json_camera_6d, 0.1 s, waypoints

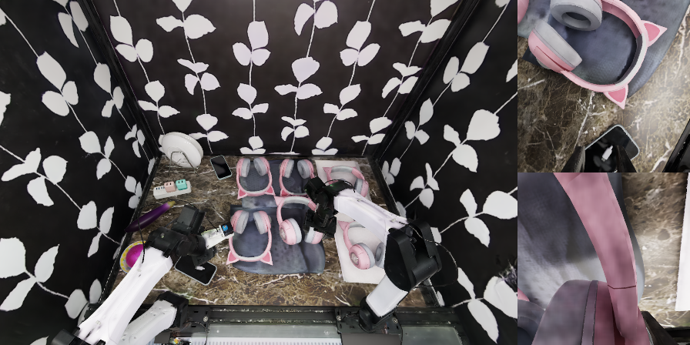R 208 224 850, -7 68 73, 96 25 -14, 57. L -152 249 765, 32 36 88, 44 76 -47, 30. Camera 897, 2 -64 -77
{"right": {"position": [0.208, 0.224, 0.850], "rotation": [0.274, -0.686, 0.674, 0.959, 0.250, -0.136], "gripper": 0.057}, "left": {"position": [-0.152, 0.249, 0.765], "rotation": [0.839, -0.536, -0.088, 0.440, 0.765, -0.471], "gripper": 0.030}}

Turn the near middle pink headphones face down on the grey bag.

{"right": {"position": [0.219, 0.250, 0.855], "rotation": [0.308, -0.628, 0.715, 0.951, 0.232, -0.205], "gripper": 0.017}, "left": {"position": [-0.170, 0.270, 0.773], "rotation": [0.924, -0.379, -0.038, 0.309, 0.804, -0.508], "gripper": 0.030}}
